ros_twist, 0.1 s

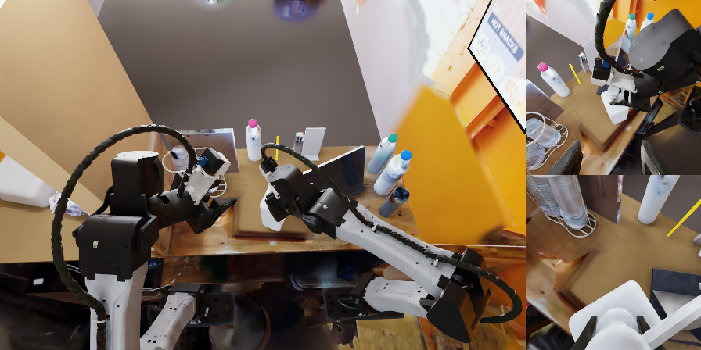R 256 3 190, 56 36 -75, 55 -84 1, 32. L 178 113 373, 50 -65 -57, -79 -61 0, 51. Camera -83 34 894, 49 0 -87, -3 -100 -2

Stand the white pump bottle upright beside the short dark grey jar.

right_twist: {linear: {x: 0.003, y: 0.000, z: -0.003}, angular: {x: 0.00, y: 0.00, z: 0.00}}
right_gripper: {position: 0.000}
left_twist: {linear: {x: 0.000, y: 0.000, z: 0.000}, angular: {x: 0.00, y: 0.00, z: 0.00}}
left_gripper: {position: 0.052}
